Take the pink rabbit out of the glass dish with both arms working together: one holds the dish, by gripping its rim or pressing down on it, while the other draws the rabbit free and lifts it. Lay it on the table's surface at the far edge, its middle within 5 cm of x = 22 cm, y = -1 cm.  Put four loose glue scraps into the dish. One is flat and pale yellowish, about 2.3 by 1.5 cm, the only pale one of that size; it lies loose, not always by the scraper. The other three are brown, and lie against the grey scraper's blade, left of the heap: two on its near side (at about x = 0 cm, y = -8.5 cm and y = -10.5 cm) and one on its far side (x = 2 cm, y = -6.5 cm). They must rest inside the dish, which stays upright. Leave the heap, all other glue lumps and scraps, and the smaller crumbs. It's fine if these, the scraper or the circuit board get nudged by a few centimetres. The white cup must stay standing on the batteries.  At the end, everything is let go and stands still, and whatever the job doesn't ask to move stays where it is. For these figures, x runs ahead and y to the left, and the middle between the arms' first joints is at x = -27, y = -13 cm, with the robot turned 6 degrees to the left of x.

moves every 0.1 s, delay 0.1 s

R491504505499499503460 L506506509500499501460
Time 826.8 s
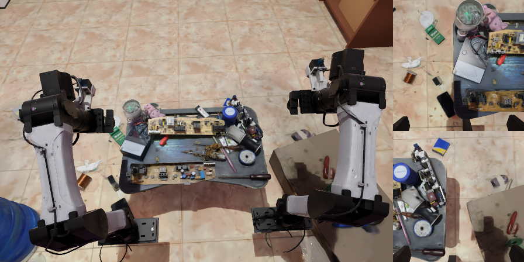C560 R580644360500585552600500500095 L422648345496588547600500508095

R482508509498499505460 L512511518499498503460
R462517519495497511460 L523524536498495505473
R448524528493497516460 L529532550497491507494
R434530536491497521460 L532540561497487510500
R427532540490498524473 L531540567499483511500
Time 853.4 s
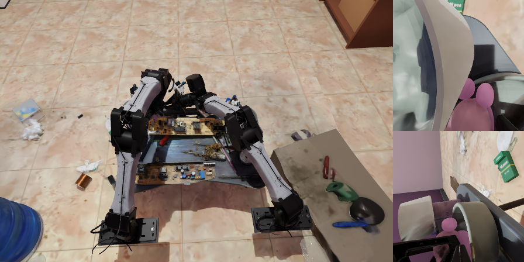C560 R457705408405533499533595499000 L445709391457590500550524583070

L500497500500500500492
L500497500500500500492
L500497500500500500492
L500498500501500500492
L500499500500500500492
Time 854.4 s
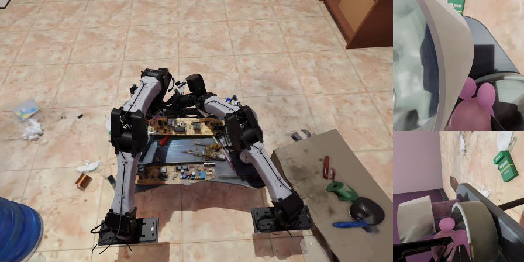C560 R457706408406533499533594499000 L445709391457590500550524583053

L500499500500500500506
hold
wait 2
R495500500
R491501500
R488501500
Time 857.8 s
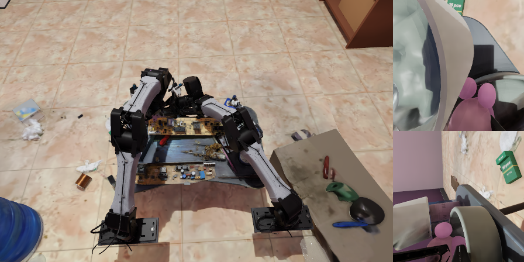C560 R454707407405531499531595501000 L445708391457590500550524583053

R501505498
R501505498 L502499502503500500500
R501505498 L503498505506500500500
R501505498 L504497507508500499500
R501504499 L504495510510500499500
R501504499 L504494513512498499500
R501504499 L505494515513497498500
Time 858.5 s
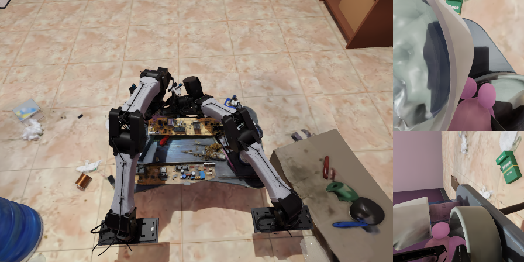C560 R454707407405531499531595501000 L445707392458591505551519584053

R501503499 L504493517514495498500
R501504499 L503492518515493498500
R500504499 L503491518515491498500
R500503499 L502491518515490497500
R501503499 L503486519514493498500
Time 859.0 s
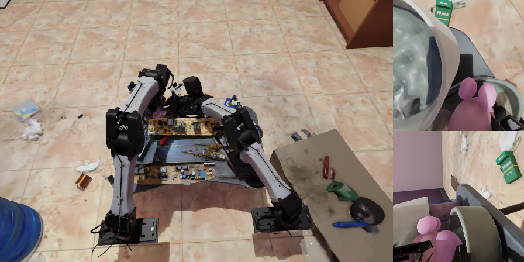C560 R454707407405531499531595501000 L446704396460591514546507589053

R501503499 L504481521513496499500
R501503499 L506472523511501501500
R500503499 L509463527511505502500
R501503499 L510458525511509503500
R501503499 L506468514506512506500
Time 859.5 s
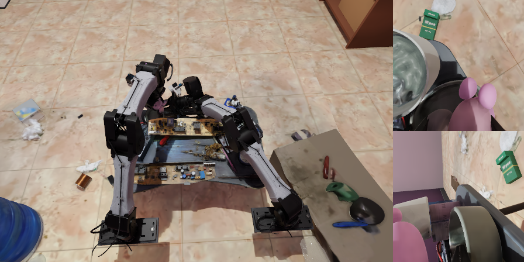C560 R454707407405531499531595501000 L449690404462588529547491588053

R501503499 L501489505500510506500
R500503500 L500487505501509506500
R499503502 L500479508504508505500
R499503502 L501479510506506504500
R498503504 L501484508505504503500
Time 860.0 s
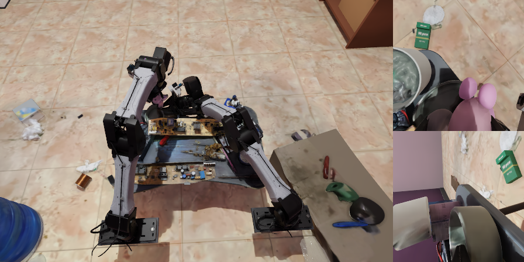C560 R454707407405531498531595500000 L449685405461586532557495582053

R497503506 L501490506504503502500
R497503507 L500493506504502502500
R497503509 L500494507504501502500
R498503508 L500495506504500501500
R498503508 L500496506504500501500
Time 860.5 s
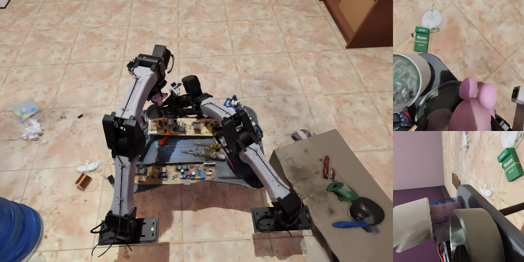C560 R452707408405531496531595500000 L449683405461586533559495581053

R499499507 L500497506503500501500
R500495507 L501497505503500501500
R500492506 L501499504
R500489506 L501500503
R499489506 L500500502
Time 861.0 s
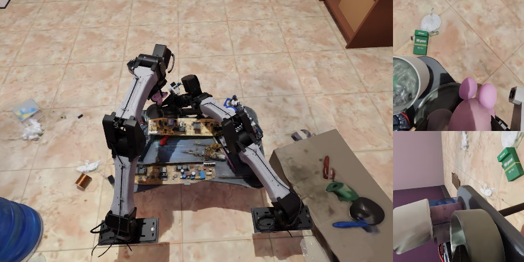C560 R452707408405531496531595499000 L449682406460585536559494581053

R500486506
R500483506
R500481506502502500500
R499481506502502500500
R499481506503502501500
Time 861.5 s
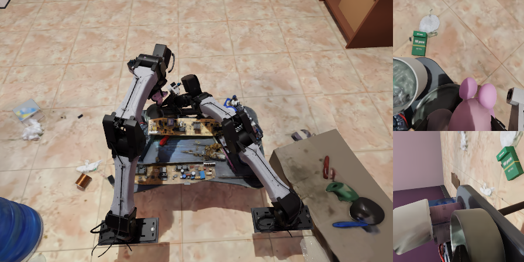C560 R452707408406533495533594497000 L449682406460584536559493581053

R498481507504502502500
R498482507505502502500
R498481507505502502500
R498481507505502502500
R498482507505502502500
R499482507505502502500
R499483506505501502500
R499483506504501502500
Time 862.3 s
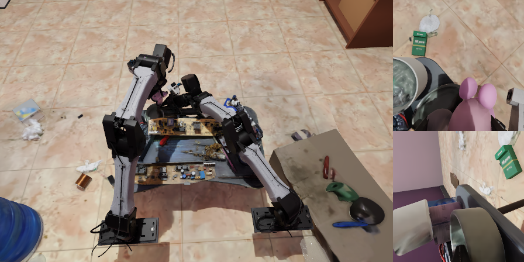C560 R452707408406533496533594496000 L449682406460584536559493581053

R499484505504501502500
R499484504504500502500
R499484503504499503500
R498484502504499503500
R498485501504498503500
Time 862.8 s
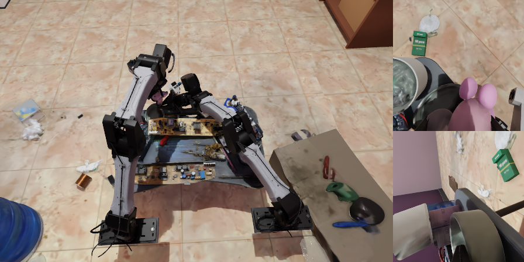C560 R452707410406535499535593495000 L449682406460584536559493581052

R498486500504498504500
R498486500504498504500
R498487500504498504500
R499488499503498503500
R499490498502498502500
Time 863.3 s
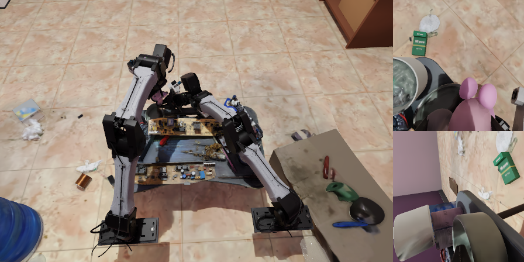C560 R452706410406534499534594497000 L449682406460584536559493581052

R500491498501498502500
R500493498
R500496499
hold
R500503499
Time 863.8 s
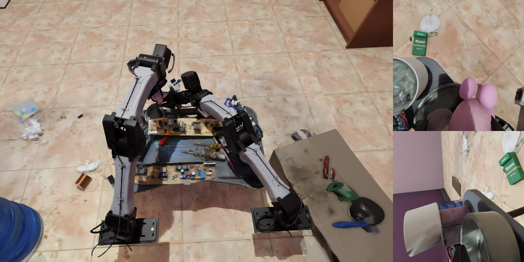C560 R452703410405532498532595499000 L449682406460584536559494581052

R500503499
R500503500
R500503500
R500503500
R500503500
R500503500
R500503500
R500503500
R508500507500502500500
R515497515501504500500
R534491531502508501500 L508504501500505497500
R550485544503511501500 L515508503501510494500
R566477554504514502500 L527512506502518489500
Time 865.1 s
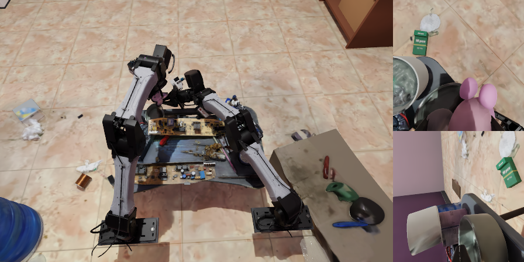C560 R460703417405532504532595497000 L450685405461586534561496579052

R575469559505516502500 L538510513506524484500
R578464555506516502500 L546508519508529481500
R578463550506515502500 L551507522510531479500
R575467542506514502500 L552508523510533479500
R573471537505514501500 L552509521509533478500
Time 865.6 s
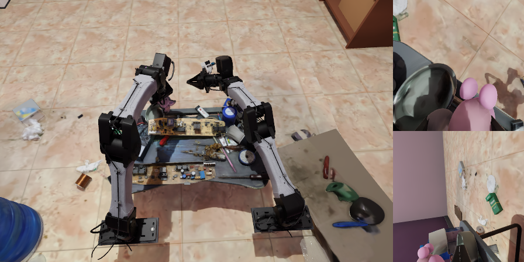C560 R493695441409530527529595494000 L461694405489591541579483559052

R562478528504511501500 L548511520509530480500
R551485521503509500500 L546512518509528481500
R533491513502506500500 L537522514509522485500
R520492508501504500500 L529530512507517488500
R507492503 L521531510506512491500
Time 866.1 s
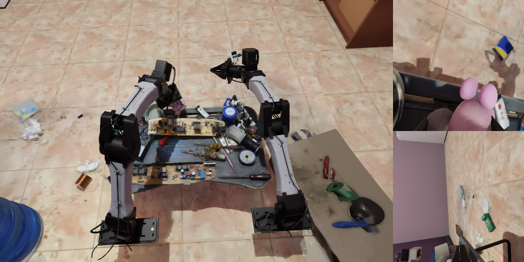C560 R517691452413529541528596492000 L474704407517588543588466534052

R499492500 L516525511506508493500
R497492500 L512524510505506494500
R497492499 L509525508504504495500
R497492499 L508520508503503496500
R497492499 L507516509503503497500
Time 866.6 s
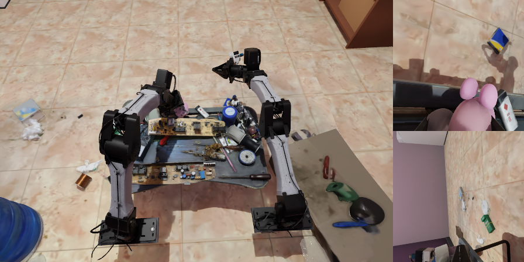C560 R517692452414529541528596492000 L476709407523586545588462528052

R497492500 L507511509503503497500
R497493500 L506511508502502497500
R498495500 L506512506501502497500
R498497500 L505512505500502498500
R499498500 L504511504
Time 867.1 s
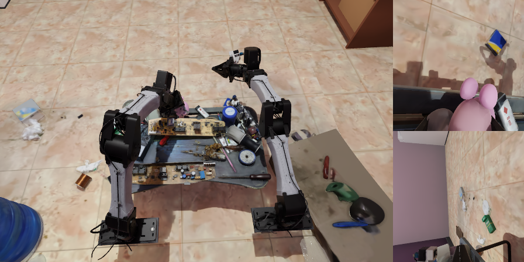C560 R517690452413528541528596493000 L477711408525585547588460526052

L503508503
L502501503
L501497503
L500498502
L500498502
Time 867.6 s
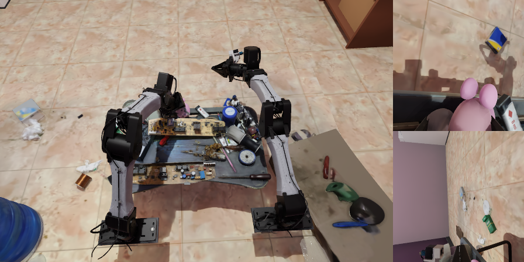C560 R517689452413528541528596493000 L477713408526585546588459525052

L500498502
R500502501 L500498502
L500498502
L500498501
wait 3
R500501500500500500540 L499499500500500500522
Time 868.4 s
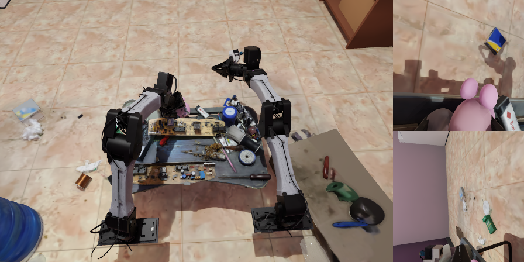C560 R517689452414528542528596493000 L478713409526585546588459525052

R500501500500500500540 L499500500500500500522
R500501500500500500540 L499500500500500500513
R500501500500500500521
R500501500500500500513
hold
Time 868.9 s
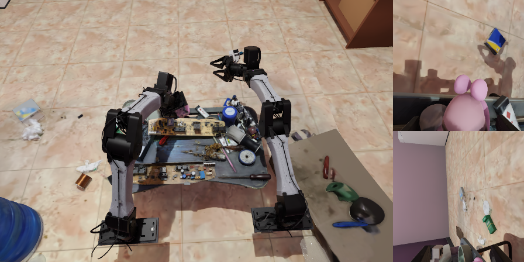C560 R517689452414528542528596493059 L478713409526585547588459525073

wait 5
L498491495
L495482492
L492472487
L490461483
L490447477498502503500
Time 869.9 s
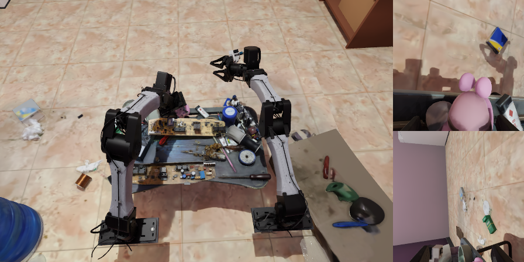C560 R517689452414528542528596493059 L476712408526585546588460526073

L492440471496504507500
L490441457491506512500
L486443443488508516500
L478461423487508518500
L474478409486508518500
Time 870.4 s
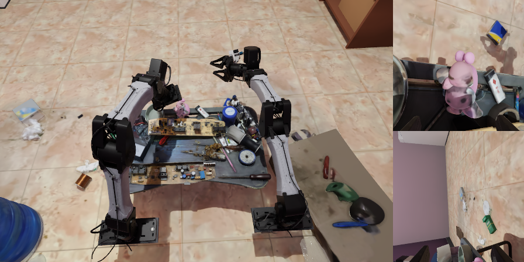C560 R517689452414528542528596493059 L472690396519590538593470523073

L470493401487507517500
L468500404487506517500
L468503409489506516500
L470503413490506516500
L473514427492506514500
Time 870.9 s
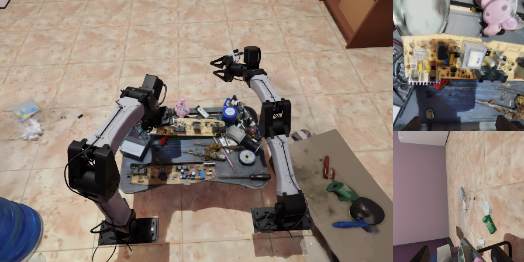C560 R517689452414528542528596493059 L463689364507597524598488518073

L476523440493505512500
L482537463495503509500
L488544481498501506500
L493539496501501504500
L496533503503501502500
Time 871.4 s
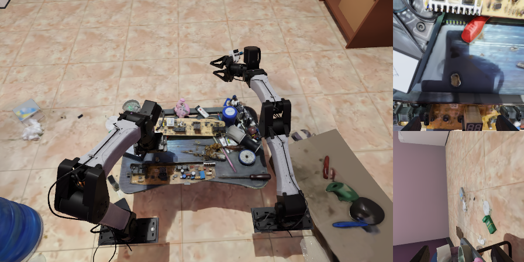C560 R517689452414528542528596493059 L456702345498599514599500514073

L498520505503500502500
L498512502502500502500
L498505499
L497504497
L496505494499500503500
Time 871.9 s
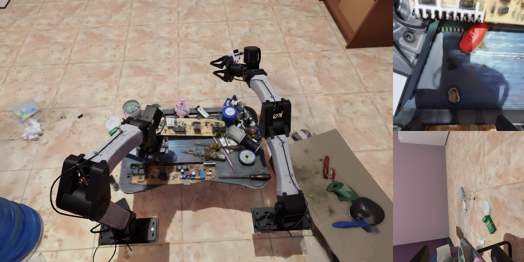C560 R517689452414528542528596493059 L457706348500598518599498513073

L495505493499500503500
L496504493498500503500
L497501496
L498499498
L500499498
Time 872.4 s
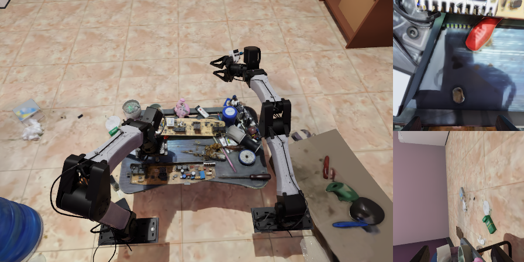C560 R517689452414528542528596493059 L456707347497598517599501513073

hold
hold
hold
hold
hold
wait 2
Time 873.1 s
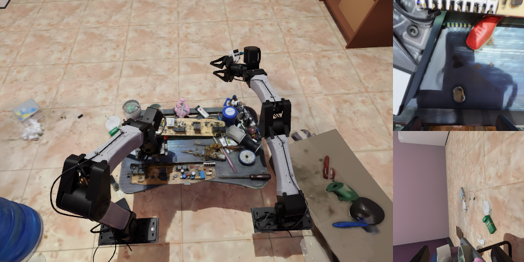C560 R517689452414528542528596493059 L456707346497599517599501513073

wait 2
L500509501500499499495
L501518501500498499495
L501518500500498500492
L501522501500498500492
L502521504500498499492
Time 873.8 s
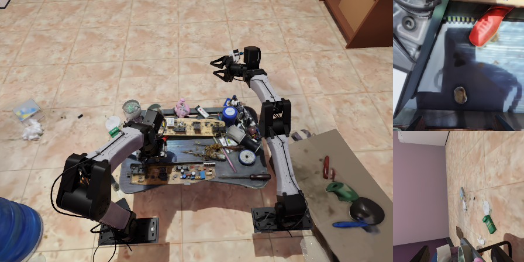C560 R517689452414528542528596493059 L456711345496599516599501514063

L501522504500498500492
L501520503500498500492
L500517503500499500492
L500515503500499500492
L500516502500499500492
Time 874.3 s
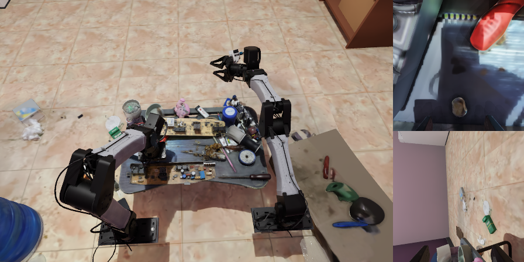C560 R517689452414528542528596493059 L456716346496599516599501514048

L500516501500499500492
L500517500500499500492
L500514501500499500492
L500511502500499500492
L500508502500499500492
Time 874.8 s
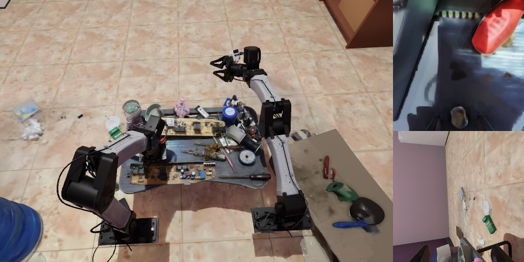C560 R517689452414528542528596493059 L456719346496599517599501514034

L499507501499499500492
L499507500499499500495
L499507499
L500506499
L500504499
